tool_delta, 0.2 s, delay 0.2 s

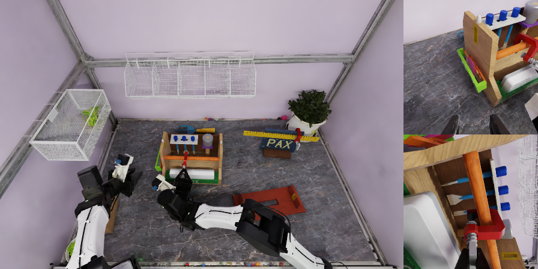R -88 762 423, 4 14 99, 26 -96 13, 6. L -266 705 393, 42 47 78, 88 1 -48, 29. Camera 872, -1 77 64, 100 2 0

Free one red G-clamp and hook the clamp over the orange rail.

R497498500499500594494 L500500500500500500501
